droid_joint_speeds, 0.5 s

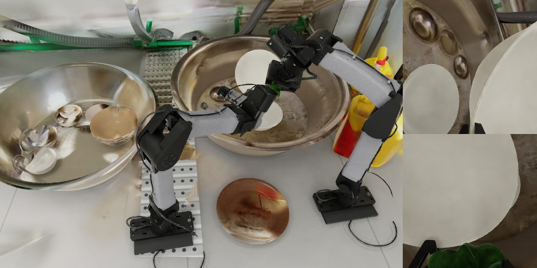R joints 41 93 109 -80 17 60, 297 -109 300, 50 7 -86, -32 -91 -26, 53. L joints -63 92 67 -5 -42 -89, 312 -35 240, 90 -25 -37, 22 -47 86, 6. Camera -436 254 944, 65 -11 -75, -16 -99 0

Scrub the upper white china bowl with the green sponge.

[0.01, 0.18, 0.20, 0.00, 0.08, 0.10, 0.46, 0.00, 0.00, 0.00, 0.00, 0.00, 0.00, 1.00]
